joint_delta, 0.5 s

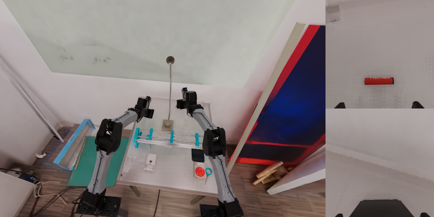R joints 16 152 137 -19 0 -1, 680 -119 110, 79 22 -57, 27 -96 1, 78. L joints -16 139 107 -14 1 -1, 604 137 53, 67 -20 -72, -27 -96 1, 69. Camera -64 -4 883, 65 3 -76, 7 -100 2

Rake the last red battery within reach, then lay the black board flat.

R500301194534499506487 L500500500500500500499
